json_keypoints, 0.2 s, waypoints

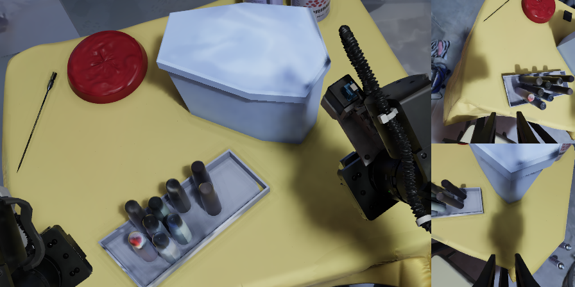R 249 -136 176, 51 24 -82, 39 -92 -2, 24. L 217 239 189, 53 2 -85, 34 -92 19, 24. Camera -7 0 860, 43 3 -90, -19 -97 -13
{"right": {"points": [187.3, -164.8, 275.0, 240.3, -116.0, 176.5, 257.7, -156.5, 175.7]}, "left": {"points": [153.9, 236.2, 291.1, 224.8, 218.2, 193.4, 209.6, 259.1, 185.0]}}

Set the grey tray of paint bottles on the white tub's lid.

{"right": {"points": [190.0, -143.1, 256.4, 250.2, -88.2, 165.6, 270.2, -127.6, 165.8]}, "left": {"points": [142.6, 232.2, 271.3, 223.6, 221.6, 180.7, 203.4, 259.4, 169.1]}}
